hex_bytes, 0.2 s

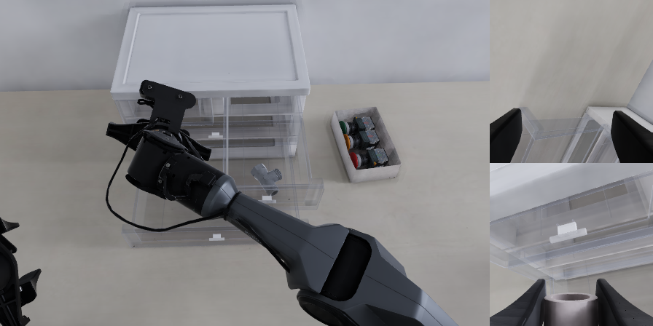R -148 521 413, -18 67 72, 94 34 -7, 35. L -321 507 189, -10 79 60, -38 -59 71, 67. Camera 697, 0 83 56, 100 0 0

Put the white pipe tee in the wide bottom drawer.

75285C8B47B57DE7EDB23800800800800800800521
